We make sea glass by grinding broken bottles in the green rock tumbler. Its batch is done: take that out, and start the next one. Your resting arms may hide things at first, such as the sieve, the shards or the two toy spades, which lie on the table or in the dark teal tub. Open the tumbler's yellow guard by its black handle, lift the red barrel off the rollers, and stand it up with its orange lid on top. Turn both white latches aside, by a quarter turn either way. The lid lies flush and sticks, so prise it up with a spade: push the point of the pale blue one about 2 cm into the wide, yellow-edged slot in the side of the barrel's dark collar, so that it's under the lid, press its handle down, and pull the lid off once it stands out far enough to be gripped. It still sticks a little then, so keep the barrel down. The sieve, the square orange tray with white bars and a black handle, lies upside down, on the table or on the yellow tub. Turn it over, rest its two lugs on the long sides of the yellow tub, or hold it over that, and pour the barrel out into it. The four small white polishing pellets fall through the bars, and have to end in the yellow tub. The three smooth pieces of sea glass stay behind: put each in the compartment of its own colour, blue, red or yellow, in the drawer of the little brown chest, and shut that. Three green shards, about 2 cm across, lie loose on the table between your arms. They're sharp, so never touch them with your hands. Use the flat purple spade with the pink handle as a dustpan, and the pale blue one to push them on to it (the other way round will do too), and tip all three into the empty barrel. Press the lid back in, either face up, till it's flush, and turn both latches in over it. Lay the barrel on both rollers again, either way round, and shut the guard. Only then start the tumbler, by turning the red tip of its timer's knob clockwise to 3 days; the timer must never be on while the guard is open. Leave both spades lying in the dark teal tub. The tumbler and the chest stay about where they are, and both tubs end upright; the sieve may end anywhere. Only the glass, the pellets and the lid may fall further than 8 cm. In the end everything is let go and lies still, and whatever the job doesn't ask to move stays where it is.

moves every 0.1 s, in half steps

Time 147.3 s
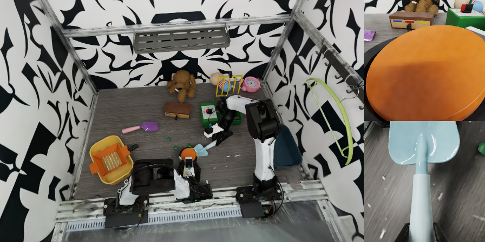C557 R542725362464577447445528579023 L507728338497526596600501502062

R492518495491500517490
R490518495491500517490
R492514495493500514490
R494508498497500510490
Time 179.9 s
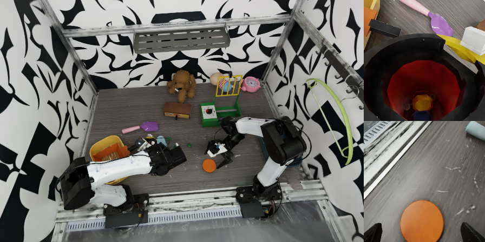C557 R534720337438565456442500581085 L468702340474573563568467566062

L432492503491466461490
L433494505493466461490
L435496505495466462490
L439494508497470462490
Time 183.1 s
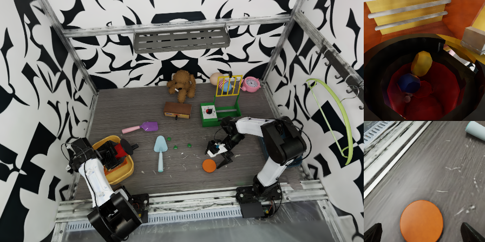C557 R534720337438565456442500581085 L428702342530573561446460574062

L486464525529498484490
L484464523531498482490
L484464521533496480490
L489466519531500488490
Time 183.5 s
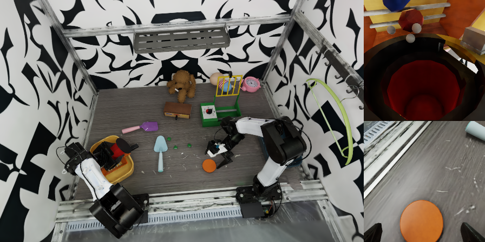C557 R534720337438565456442500581085 L426701343534566567437463568062

L491466519531500488490
L489466519531500486490
L489468517529498490490
L487468515529498488490
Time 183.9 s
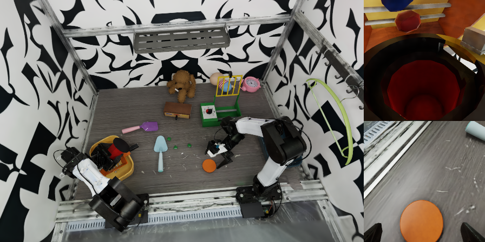C557 R534720337438565456442500581085 L424701343536559572431465563062

L487464515531498486490
L487466515529498490490
L495468516524502496490
L501470514522504500490
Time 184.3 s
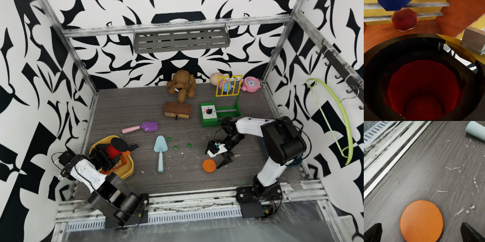C557 R534720337438565456442500581085 L423700343537553576427466559062

L497470514520504501490
L497472514520504503490
L497474514518504503490
L497476512516502503490
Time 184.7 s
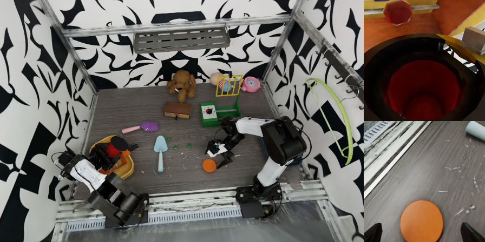C557 R534720337438565456442500581085 L423699344538550578428464559062

L497480508512502503490
L498486506508500503490
L498490504
L498494502
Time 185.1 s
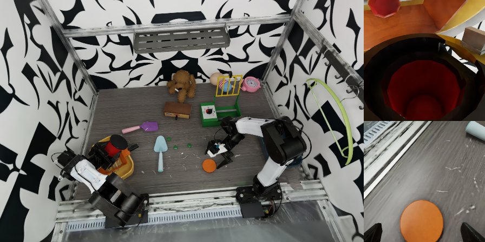C557 R534720337438565456442500581085 L422697345538547580428460557062

hold
hold
hold
R519492513502510494500 L506502500493504510490
R538484527505522488500 L516504503486510521490
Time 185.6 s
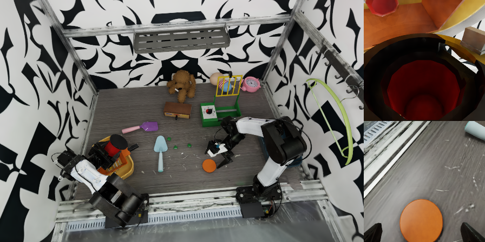C557 R535720338437565458444500583085 L423697345538547579430459558062

R557474540505534482500 L522508504480514535490
R569470541504540478500 L520512503475514542490
R552482524499528480500 L504514500478506534490
R556484524498530478500 L498520498477502536490
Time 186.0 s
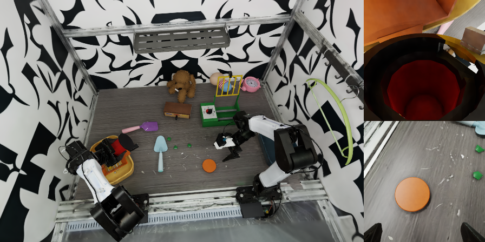C557 R544715346435571473461498592085 L429697346539558571444454569062

R562480528498534476500 L496522496477502542490
R550482526499528480500 L496516496481502537490
R556474534502530478500 L492514497485502543490
R559472540504534478500 L490516497483502547490
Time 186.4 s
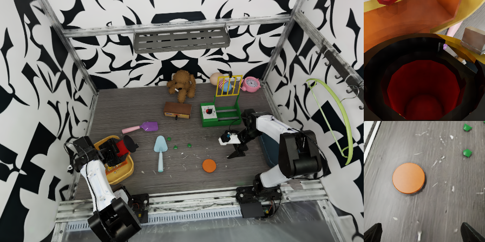C557 R552713350438576484476501597085 L433699345534569564456451575062

R548476533503528480500 L490512497485502541490
R555472538503532480500 L488510499487502545490
R559470540504534478500 L484512499486500549490
R550474536501528482500 L486508499489500543490
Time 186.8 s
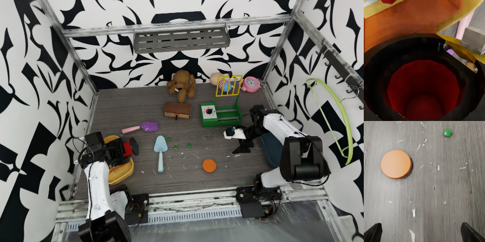C557 R560709355442581495493500600085 L438701344527578557472450582062

R557470540505532480500 L486506501491500545490
R561468542504536478500 L486506503490498551490
R552472536503530480500 L488502505493500544490
R557468542506532478500 L501500514503500546490
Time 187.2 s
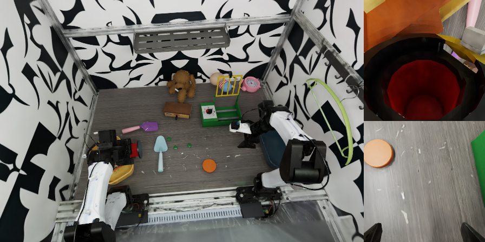C557 R568706361449586506508498600085 L442703343520584551488451586062

R563468543506536478500 L514498523510500551490
R556472536505530480500 L514496523511500543490
R557468540507532480500 L514492533519496539490
R559468540505534480500 L511494543523492542490
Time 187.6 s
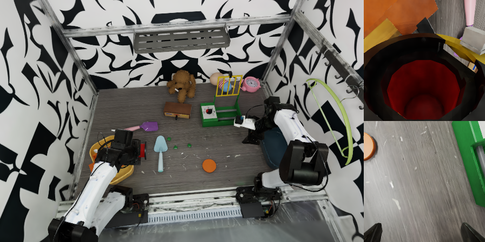C557 R575703366457589514523496597085 L451703343513585551506448585062

R555468540507532480500 L521494542523496540490
R557468542507532480500 L529492546527498540490
R555470540507532480500 L531486550531496542490
R549470540507528482500 L527478550534498536490
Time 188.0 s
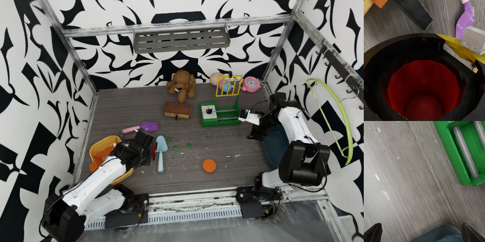C557 R583700370466592521537492593085 L462707344506585552524448582062

R536478531507520486500 L534470555538498535490
R522484524505512490500 L538460561542500535490
R517490517505506492500 L538460557538502535490
R515490519504504494500 L544462557540504535490
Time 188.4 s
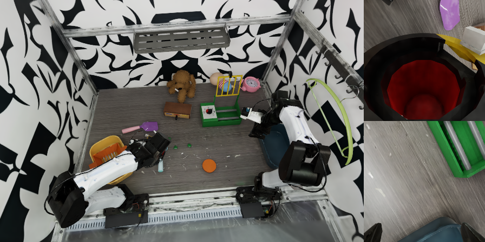C557 R585699371470593523541491591085 L472707348501581558538446575062

R513490519504504494500 L548462556541504537490
R513488519506504494500 L540464551538504535490
R509492515504504494500 L546464551540508535490
R507496511 L550460554541510537490
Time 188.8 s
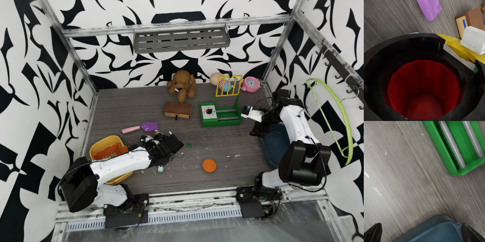C557 R586697373472593525542489590085 L482707351498576565551445566062

R503498508 L543464549539508537490
R502498506 L553464548539512537490
L555462550541512539490
L547462547539510537490
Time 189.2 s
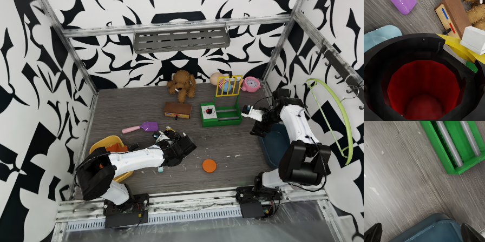C557 R587697373473593525543488590085 L494707355497570571565447555062

L553462546539512539490
L555462546541514541490
L549462542539512537490
L553466542539512539490
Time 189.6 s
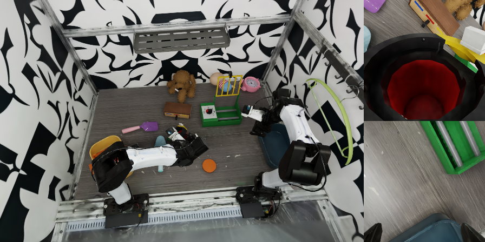C557 R587697374473593525543488590085 L505707358498564577577452542062

L557466542539514541490
L551466542539510537490
L555470538539512537490
L557470538541512539490
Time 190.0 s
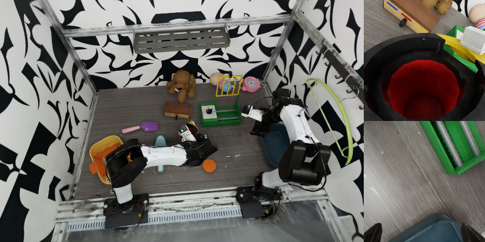C557 R587697374473593525543488590085 L515708362500557582588460527062

L553470538540510535490
L560474536539510537490
L562476536539510537490
L556476536540508533490
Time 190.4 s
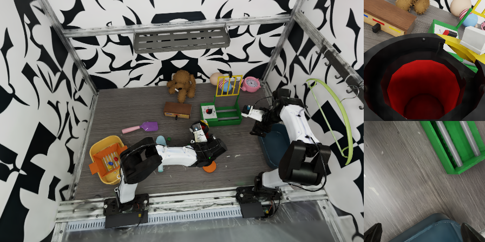C557 R587697374473593525543488590085 L527710365504550587595471512062

L556486532538510533490
L556492532540508535490
L558492532538506531490
L558500530538506531490
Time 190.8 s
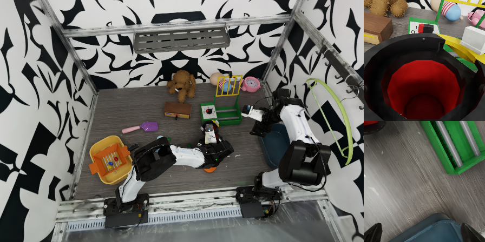C557 R587697374473593525543488590085 L538715368509543590599484498062

L556506528536506529490
L554510530536504527490
L536500523531500520490
L523500518529496514490
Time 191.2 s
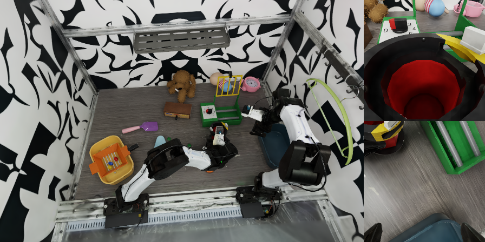C557 R587697374473593525543488590085 L547722371514538592599498486062

L513498515526492508490
L513502515524492506490
L503498512522488504490
L495498508520486501490
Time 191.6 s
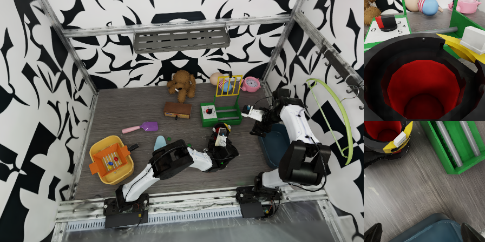C557 R587697374473593525543488590085 L550726372516535592598502482062

L493494508518486499490
L491494507516484497490
L489496507516484497490
L487500507516484499490
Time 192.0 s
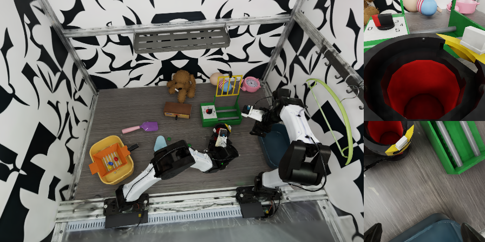C557 R587697374473593525543488590085 L551727372516533593598502482062

L486506505514484499490
L486512505514484501490
L484510503512484503490
L484510503512486505490
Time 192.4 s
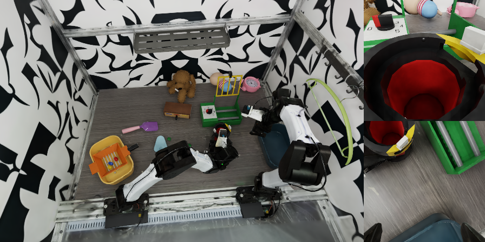C557 R587697374473593525543488590085 L551727373516531594599500483062

L482510501510486505490
L482510501510486505490
L482510501510486505490
L482510501510486505490
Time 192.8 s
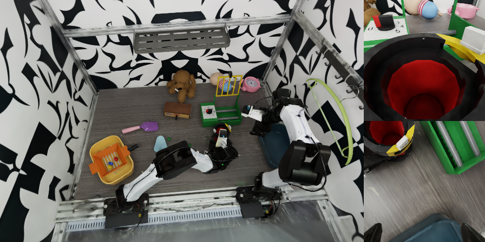C557 R587697374473593525543488590085 L552727373515530594599499484062

L480508501508488507490
L480508501506490506490
L482506503504492506490
L484506503502494506490
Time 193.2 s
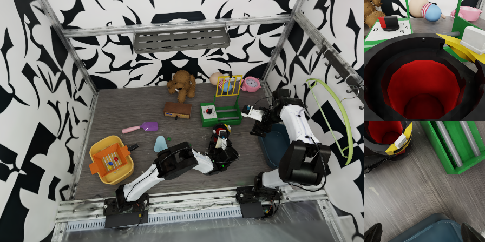C557 R587697374473593525543488590085 L551728373512527595599501487062

L488504501500496504490
L492504499
L494504498
L496504498
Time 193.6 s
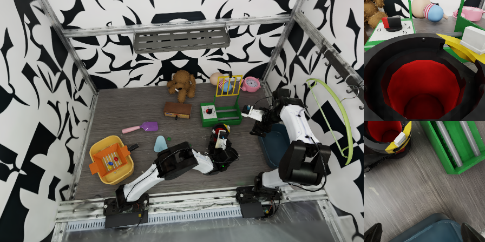C557 R587697374473593525543488590085 L550728373510527596599501489062

L496504498
L496504498
L496504498
L496504498
L498504498
L498504498
L498504498
hold
L498504498
L500504498498502504525
L500504498500502504525
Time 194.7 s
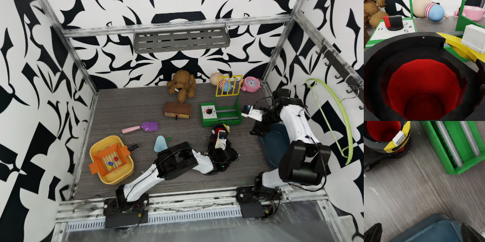C557 R587697374473593525543488590085 L549729373509528596599504489074

L500502500500500502522
L512484505503500492500
L516478507505500488500
L516478505505500490500
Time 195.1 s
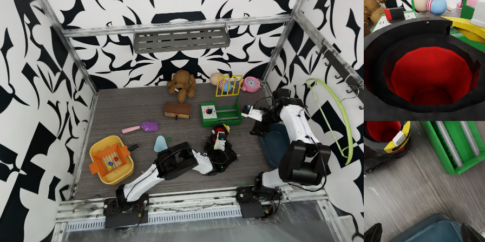C557 R587697374473593525543488590085 L547731372508530595599507489085

L514466479505500490500
L508456450503500490500
L502456446503500492500
L482448437500502496500
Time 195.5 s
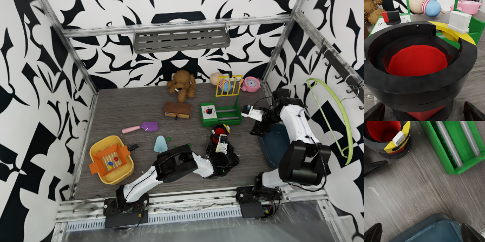C557 R587697374473593525543488590085 L550728365512529595599504486085

L460448439498500498500
L450458444498500502500
L435468459494504506492
L420482468489510509492
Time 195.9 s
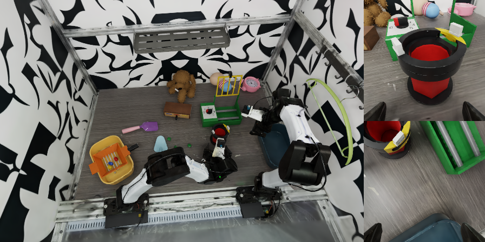C557 R587697374473593525543488590085 L543722357515531594598506483080

L408490473485514513495
L437492482487514507500
L440492494487516507494
L432498497485520511494
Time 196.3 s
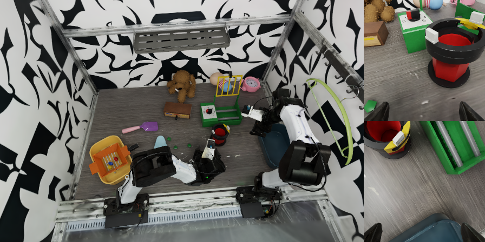C557 R587697374473593525543488590086 L531721354519539590597509476074

L414498498483524515500
L444490500487520509500
L450488500485524507494
L444496500483528511494
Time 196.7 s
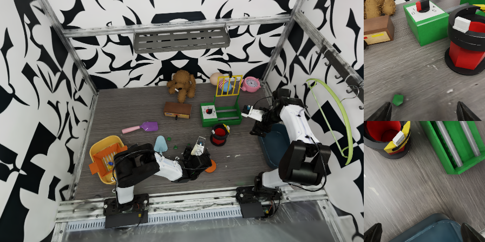C557 R587697374473593525543488590086 L519720354524547585594513467068

L420500502481530515500
L446498500485524511500
L452502499485526513495
L444510500481530517495
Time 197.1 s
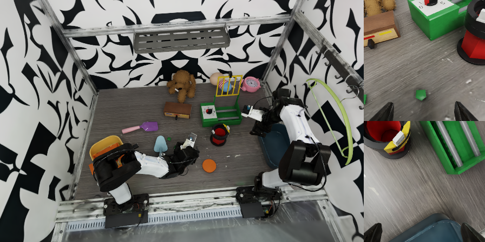C557 R587697374473593525543488590086 L508718357529554579590513458064

L420514502478532521500
L413510506478534521494
L422512500477538520494
L424516497474540522500
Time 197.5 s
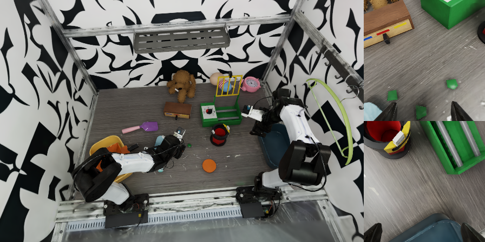C557 R587697374473593525543488590086 L493716362532563571584516449057

L424520495472542522495
L424520493472544522495
L430512495473544520500
L438500500475546516500
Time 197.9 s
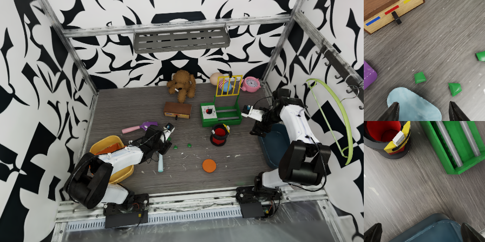C557 R587697374473593525543488590086 L477719365532575558576517437052

L440494502477546514500
L438498500477546514500
L438506500473546514494
L436512499471546514494
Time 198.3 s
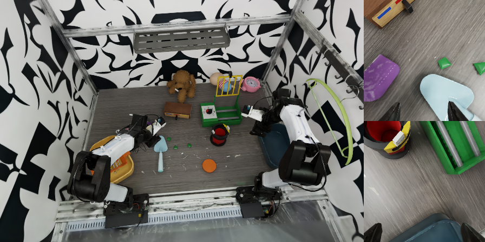C557 R587697374473593525543488590086 L464716371532582546565516426048

L436510501471544514500
L438508504471544512500
L439506506471542512500
L437508508471540510500
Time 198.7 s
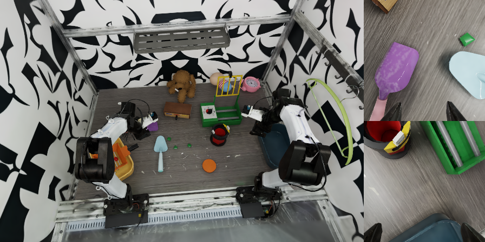C557 R587697374473593525543488590086 L451716378530590532551513415047

L463508491475532506500
L466508496476530504500
L466506504474530504500
L456504521475528506500
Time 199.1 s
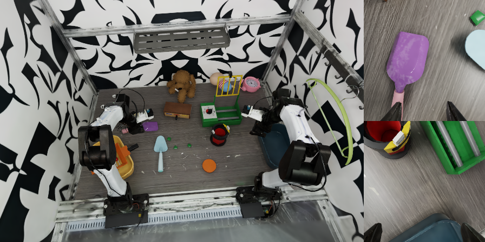C557 R587697374473593525543488590086 L444716384528593522540509409047

L457506515478522504500
L468506500478520504500
L474508492478518504500
L478508492480514503500
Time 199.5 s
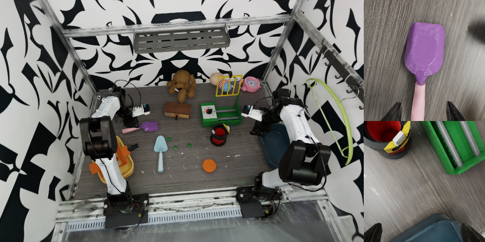C557 R587697374473593525543488590086 L438715390526595515531506405047

L483510491480512503500
L485510489482508501500
L487510489482508501500
L489510487484506499500
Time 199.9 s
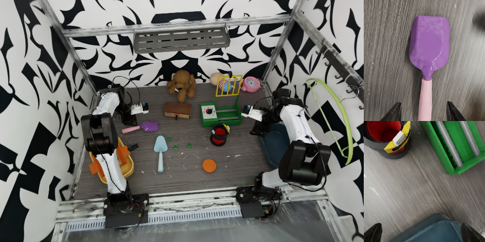C557 R587697374473593525543488590086 L435715392524596511527504404047

L487510489484506499500
L489510489484506499500
L491510487486504499500
L495510482486502497500
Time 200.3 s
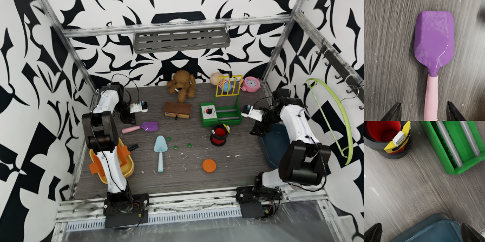C557 R587697374473593525543488590086 L434715394523597509525503403047

L500510476486502497500
L499508480488500497500
L499510482488500497500
L501510482488500495500
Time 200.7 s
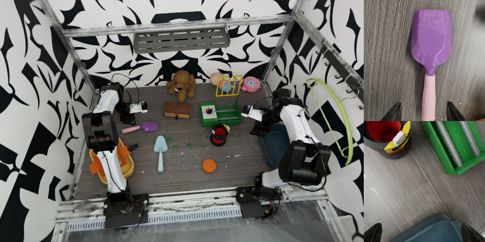C557 R587697374473593525543488590086 L433715393523597507525501403047

L501508484490500495500
L501504488494500498500
L502500494
L504498498
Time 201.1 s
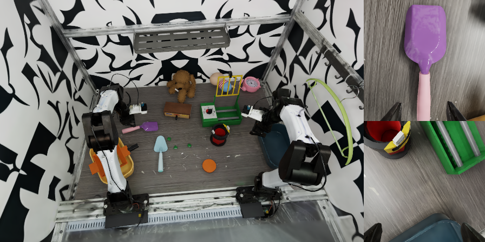C557 R587697374473593525543488590086 L433716391523597503525497403047

L504498500
hold
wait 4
L506524502502502498500
L508544505504502496500
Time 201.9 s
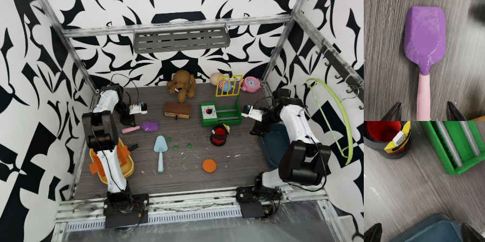C557 R587697374473593525543488590086 L433717391524597503525497403047

L508546505
L508548505
L507544511
L508538507
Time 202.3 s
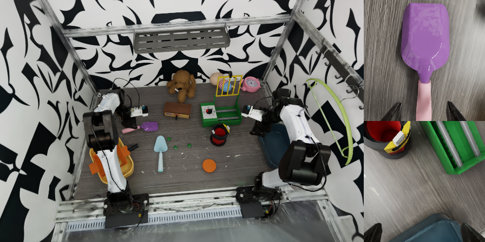C557 R587697374473593525543488590086 L434722392525597504525498403047

L508540505
L508538503
L508538503
L508532501
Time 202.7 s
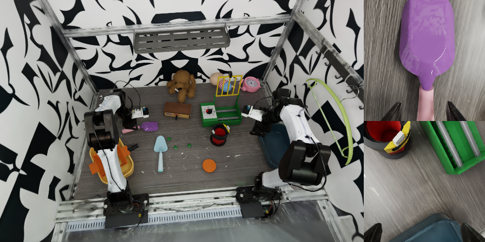C557 R587697374473593525543488590086 L434726392525597505524499403047

L508528501
L508528499
L510532499
L510536497
